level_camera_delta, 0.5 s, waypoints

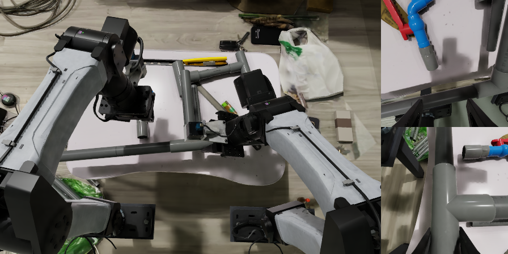R 26 651 135, -63 77 -9, -8 5 100, 31. L -128 600 186, 15 98 -15, 98 -16 -9, 55. Camera 734, -2 96 26, 100 2 0

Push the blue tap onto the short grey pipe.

R490498506505503500469 L482545510494476518501
